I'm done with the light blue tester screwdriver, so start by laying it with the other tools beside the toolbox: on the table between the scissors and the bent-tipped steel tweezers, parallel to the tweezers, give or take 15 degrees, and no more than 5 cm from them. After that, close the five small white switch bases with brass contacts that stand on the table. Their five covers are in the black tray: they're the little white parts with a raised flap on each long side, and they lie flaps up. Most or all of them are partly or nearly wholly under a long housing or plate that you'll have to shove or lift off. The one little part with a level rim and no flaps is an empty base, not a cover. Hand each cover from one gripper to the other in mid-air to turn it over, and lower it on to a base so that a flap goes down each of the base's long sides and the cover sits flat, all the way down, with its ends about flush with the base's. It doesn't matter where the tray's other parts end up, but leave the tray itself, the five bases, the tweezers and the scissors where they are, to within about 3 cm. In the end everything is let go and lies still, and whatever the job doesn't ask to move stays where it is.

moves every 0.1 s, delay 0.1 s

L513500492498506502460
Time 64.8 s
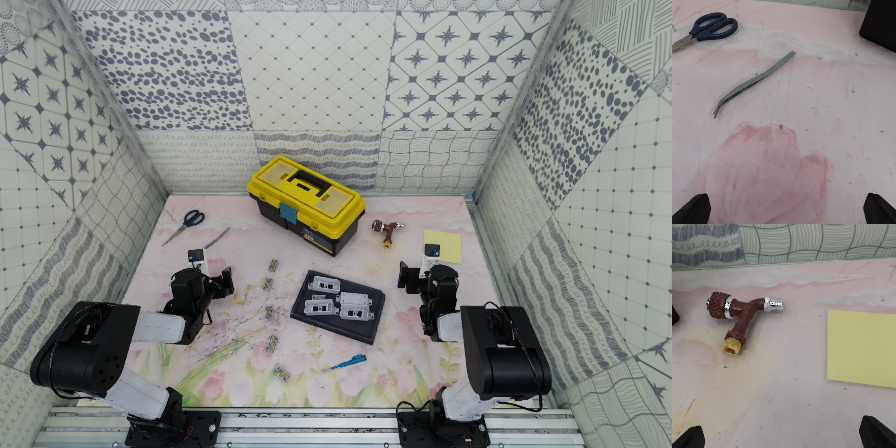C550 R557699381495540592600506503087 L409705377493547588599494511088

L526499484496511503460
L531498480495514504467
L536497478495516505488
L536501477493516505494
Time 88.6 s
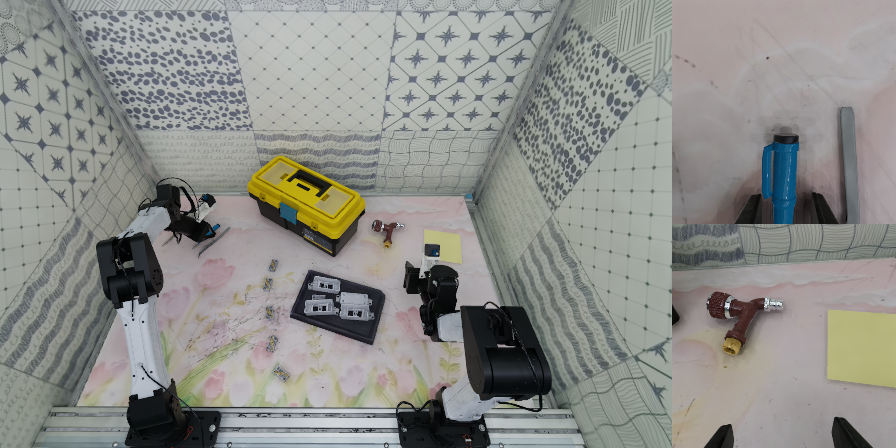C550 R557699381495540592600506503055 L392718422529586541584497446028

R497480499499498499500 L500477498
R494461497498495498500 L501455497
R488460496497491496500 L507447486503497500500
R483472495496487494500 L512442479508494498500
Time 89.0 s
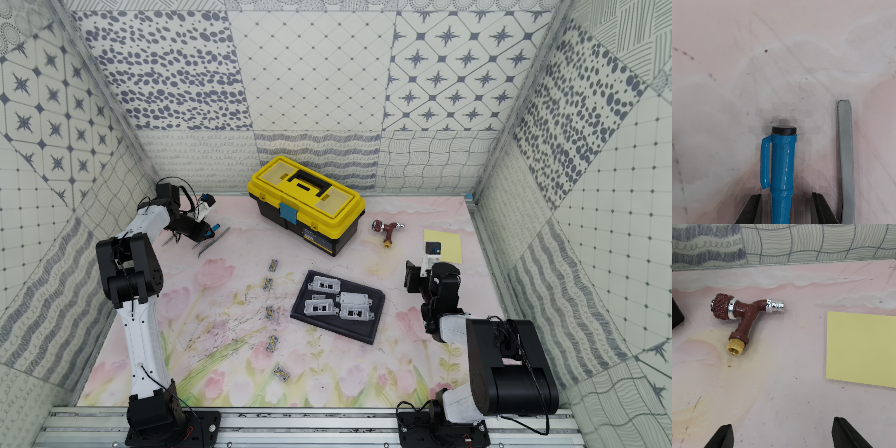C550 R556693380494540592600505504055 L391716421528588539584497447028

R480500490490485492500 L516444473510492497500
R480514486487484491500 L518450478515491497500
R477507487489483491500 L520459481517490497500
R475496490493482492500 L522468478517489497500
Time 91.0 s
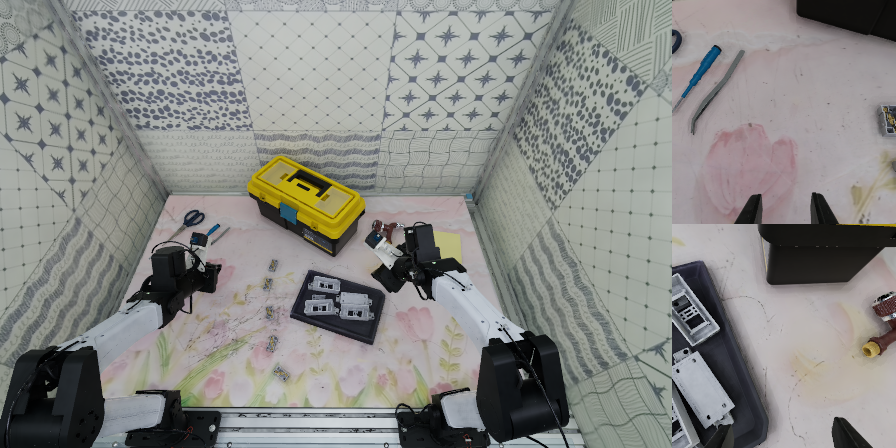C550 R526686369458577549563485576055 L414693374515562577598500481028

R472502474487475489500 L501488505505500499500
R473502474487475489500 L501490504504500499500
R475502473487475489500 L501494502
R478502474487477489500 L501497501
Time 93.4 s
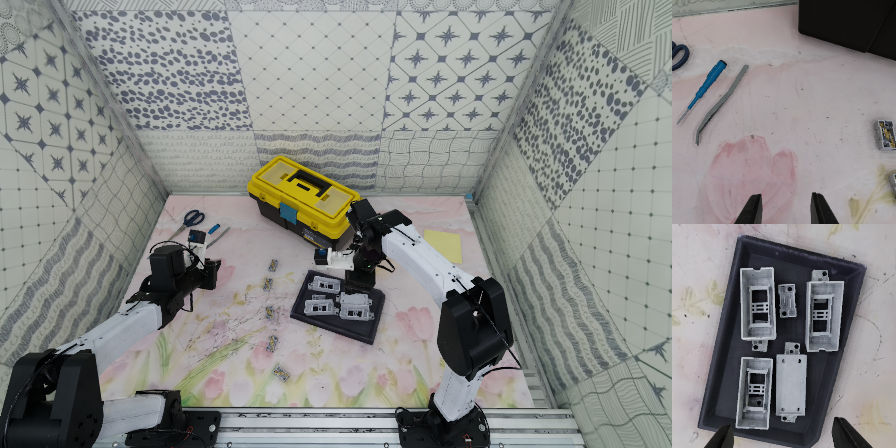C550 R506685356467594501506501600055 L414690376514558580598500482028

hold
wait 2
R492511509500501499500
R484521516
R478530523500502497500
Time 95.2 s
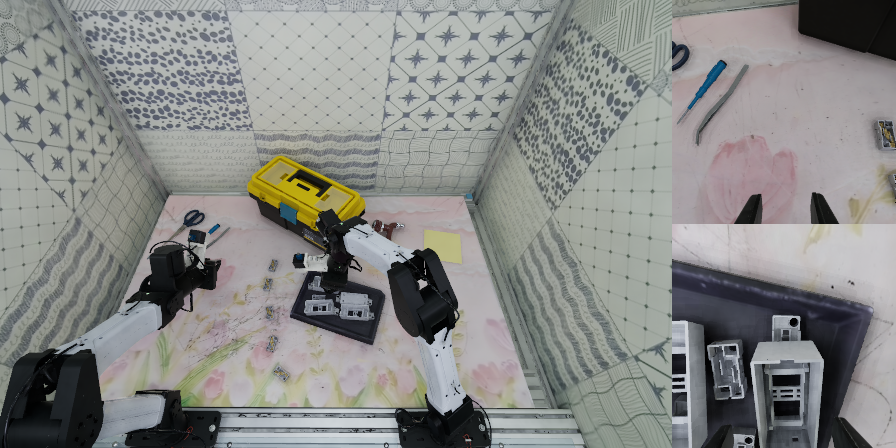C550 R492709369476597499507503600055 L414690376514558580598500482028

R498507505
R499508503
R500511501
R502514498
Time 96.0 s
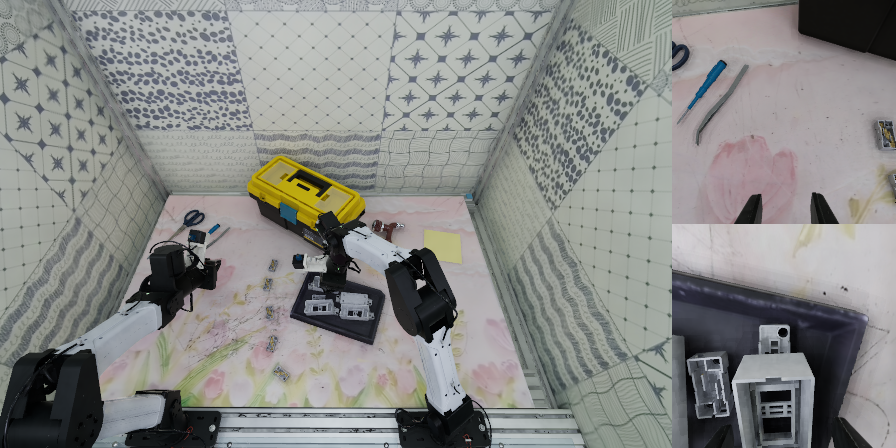C550 R491711371474597502507500600055 L414690376514558580598500482028

R503508497
R503509496
R503507497
R502505498
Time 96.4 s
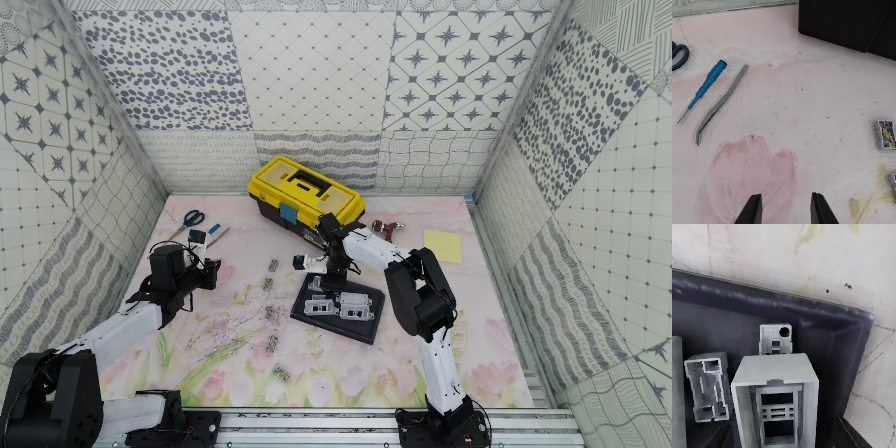C550 R492713370475597501509501600055 L414690376514558580598500482028

R501502499
hold
hold
hold
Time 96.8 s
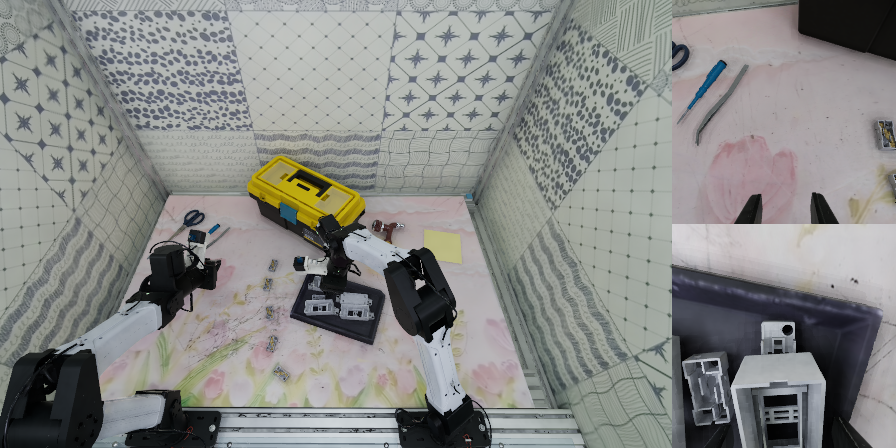C550 R492714370475597501509501600055 L414690376515558580598500482028

R500500500500499500474
R500499500500499500474
R500499500500499500486
R500500500500500500494
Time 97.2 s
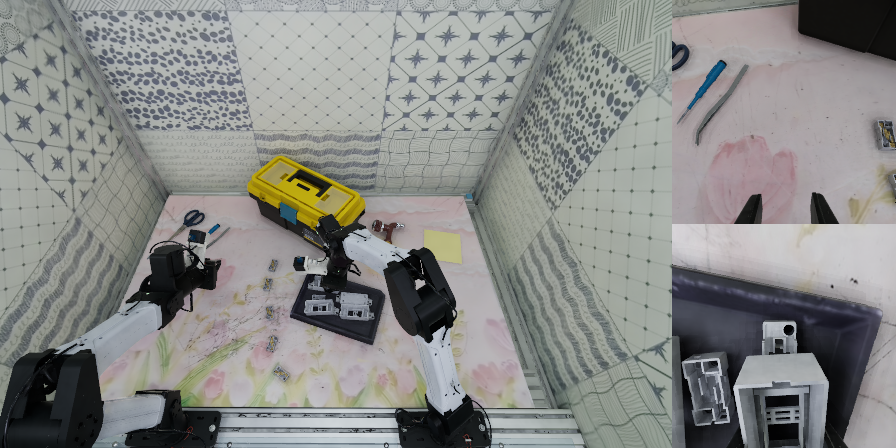C550 R492714370475597501509501600035 L414690376515558580598500482028

R500500500500500500494
R500499501500500500494
R505480502500500499504
R510461504
R523462510500500497500
R535469515501499496500
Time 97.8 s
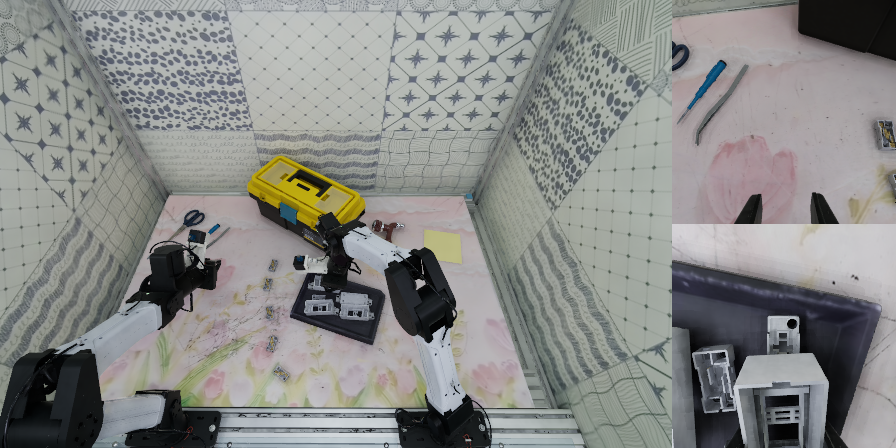C550 R493710370477597500509502600035 L414690376515558580598500482028

R545479515501500494500
R550485515501500493500
R547486516503498493500
R543486516503497493500
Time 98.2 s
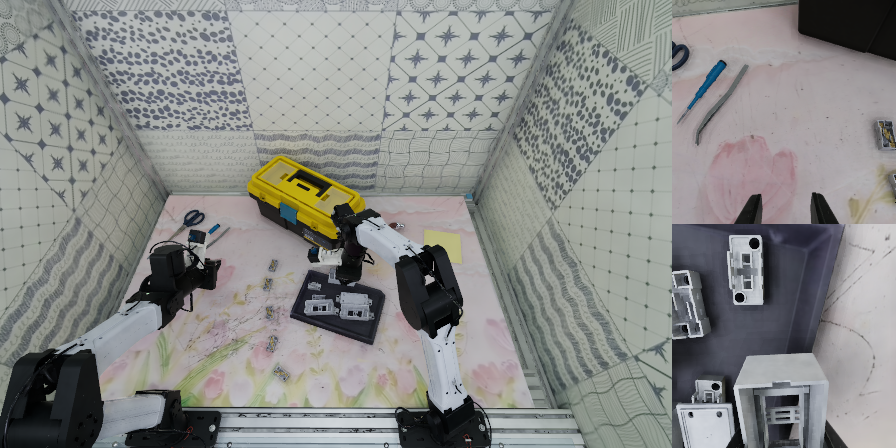C550 R505709374483598498511504599035 L414690376515558580598500482028

R544487517503497493500
R545489517503498493500
R544492517503498493500
R532493511502498495500
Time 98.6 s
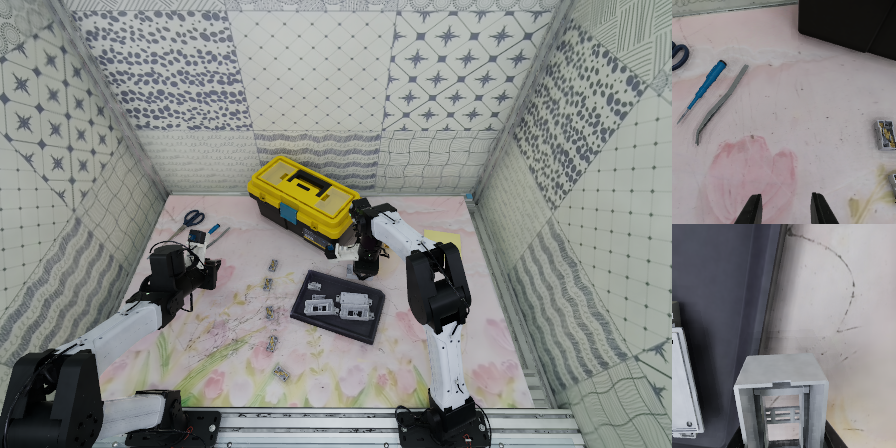C550 R518708378490599498510503599035 L414690376515558580598500482028

R523500509502498496500
R517506507501498497500
R516510506501498497500
R515513505
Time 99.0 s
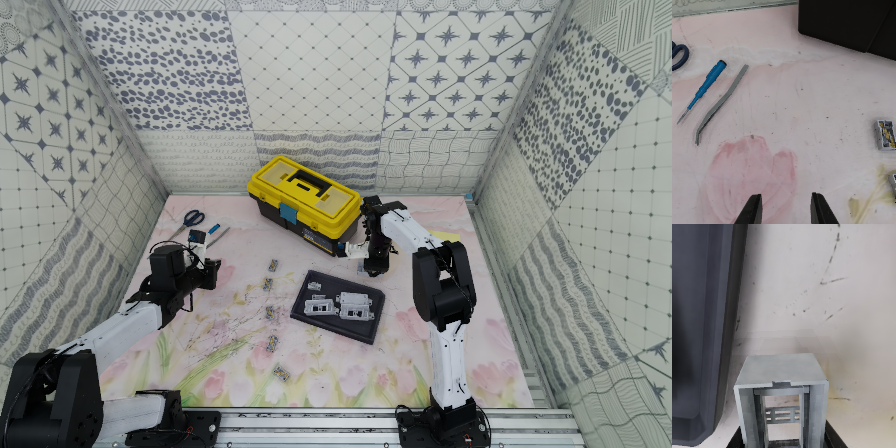C550 R525709380494600500509501600035 L414690376515558580598500482028

R516514504
R514511504
R511510503
R508510502
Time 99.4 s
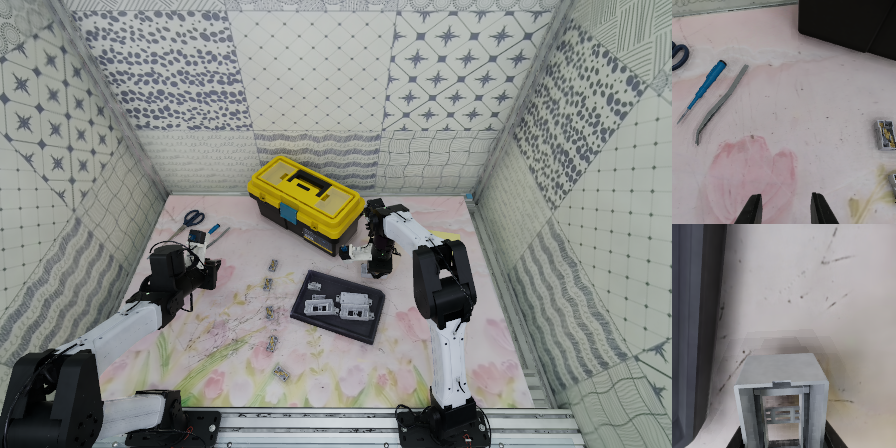C550 R528713381495600500508501600035 L414690376515558580598500482028

R506511501
R506511501
R506509501
R506506500
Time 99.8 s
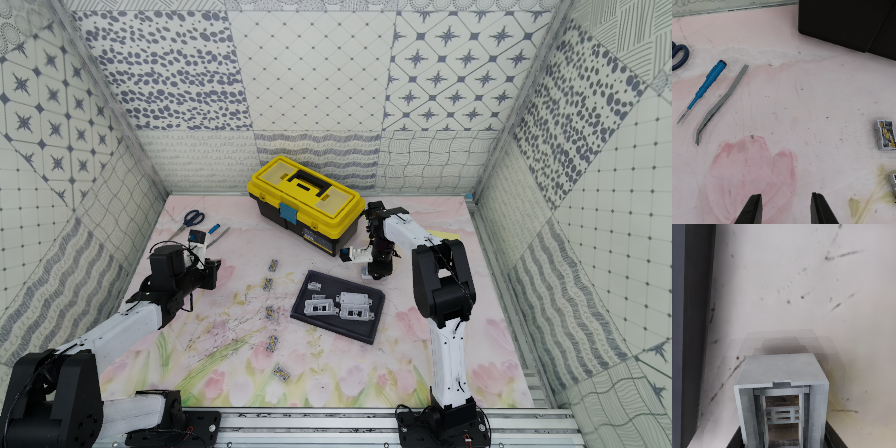C550 R528716381495600500508500600035 L414690376515558580598500482028

R506503500
R506502500
R506501500
R506501500
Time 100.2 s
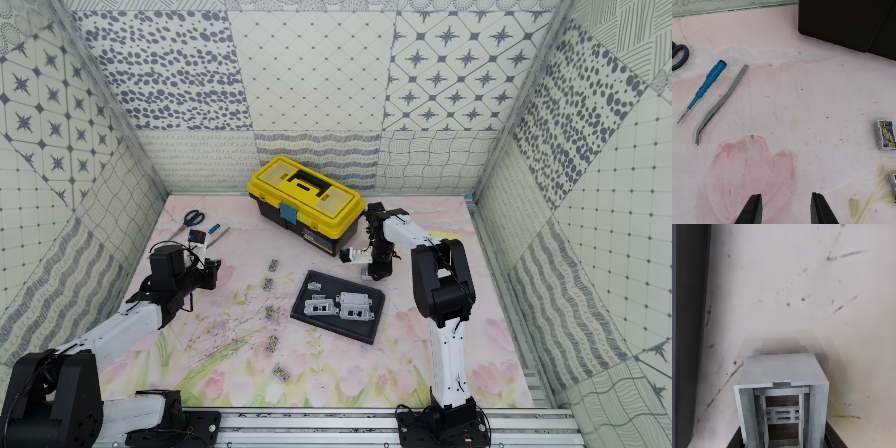C550 R529716382495600500508500600035 L414690376515558580598500482028

R505501499
R504501499
R502501499
hold
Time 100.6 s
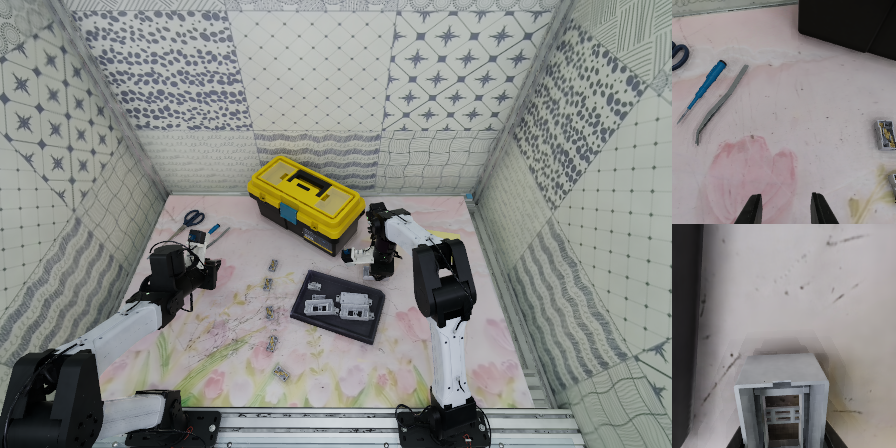C550 R530717381495600500508500600035 L414690376515558580598500482028

hold
hold
R500500500500500499520
R500500500500500499520
R500500500500500499513
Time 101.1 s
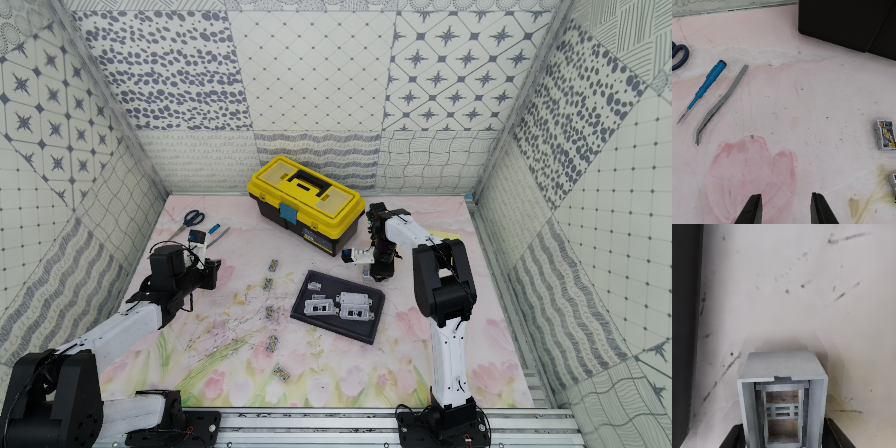C550 R530717381496600500508500600048 L414690376515558580598500482028

hold
hold
hold
R493481494500500501500
R487462490500500502500
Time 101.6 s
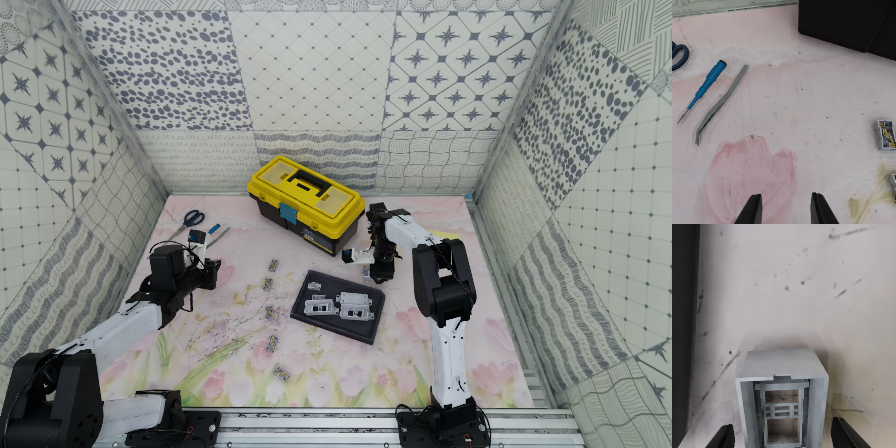C550 R530717381496600500508501600054 L414690376515558580598500482028

R478459482500501504500
R466458478503500507500
R460463472503500509500
R459472468502501510500
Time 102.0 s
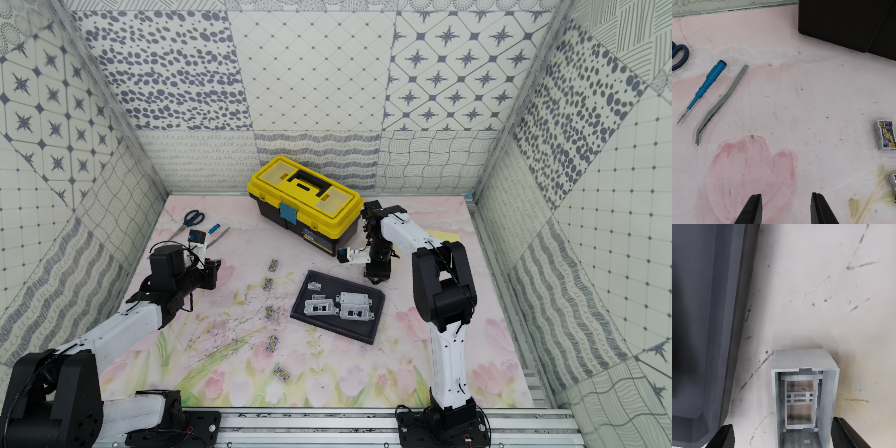C550 R524709376495600499506501600054 L414690376515558580598500482028

R460478467501502510500
R461481469501502510500
R458478472502502511500
R457477474503502512500
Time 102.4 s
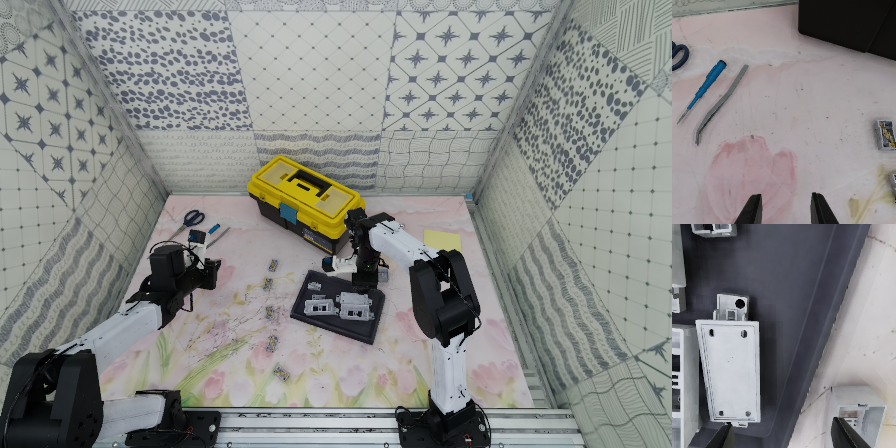C550 R514707366491600497505504600054 L414690376515558580598500482028

R460477475503503512500
R469480482503503511500
R473481485503503510500
R476483488503503509500
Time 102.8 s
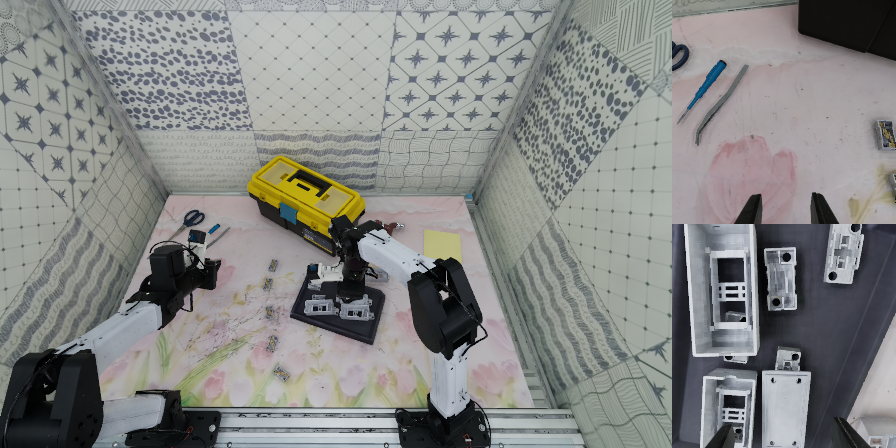C550 R504703359485599498506503600054 L414690376515558580598500482028

R476483487503502509500
R477483488503501509500
R479483490502501508500
R482483492502501508500
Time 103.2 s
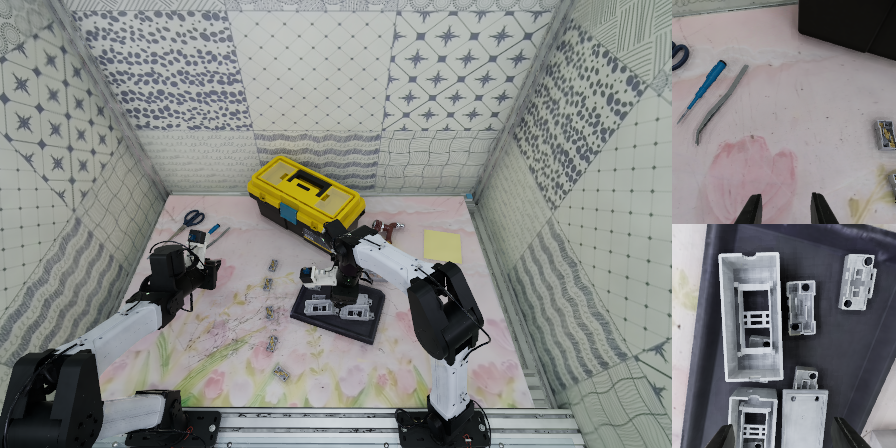C550 R500703355483598498507503600054 L414690376515558580598500482028

R483484493502501508500
R483483493503501508500
R483483493503501508500
R484484492503500508500
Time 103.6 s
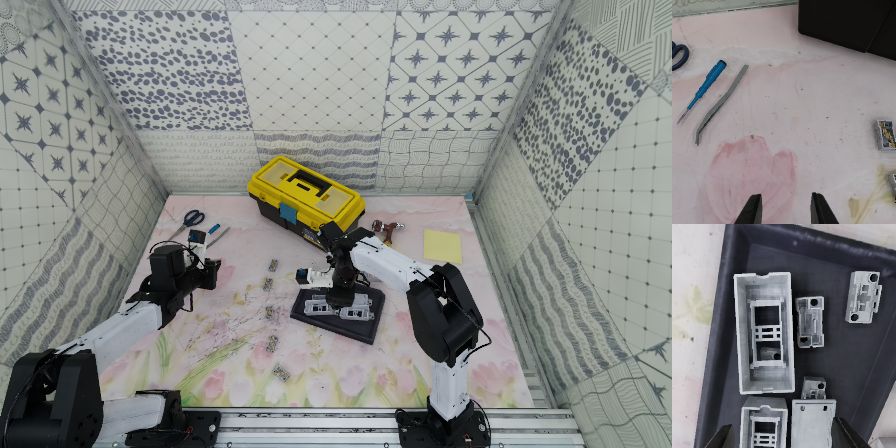C550 R497702354482598498507503600054 L414690376515558580598500482028

R486485494502500507500
R489486496502500507500
R490486498502500506500
R491486498503500506500
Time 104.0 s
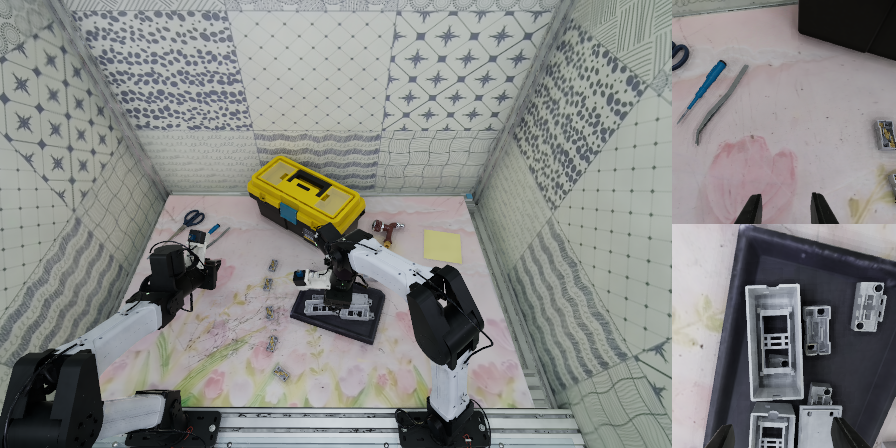C550 R496702353480598498507503600054 L414690376515558580598500482028

R491486498503500506500
R491486498503500506500
R492487499502500506500
R494492499501500504500
R497498500
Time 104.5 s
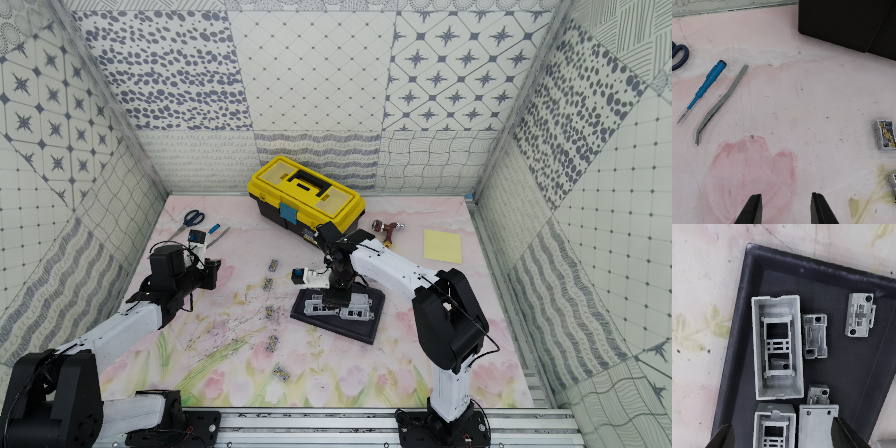C550 R494698352476597501507501600054 L414690376515558580598500482028

hold
hold
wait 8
R490511500
R482519501
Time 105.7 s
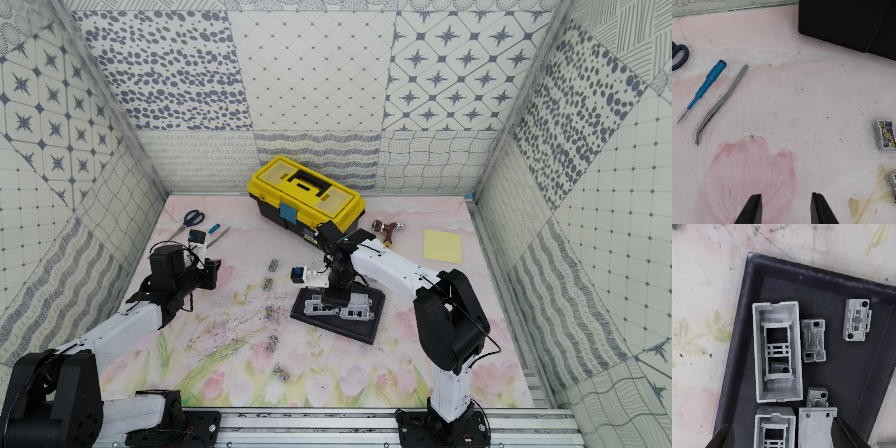C550 R493698352475597501507501600054 L414690376515558580598500482028

R477525502
R481523504
R487520507
R491516508
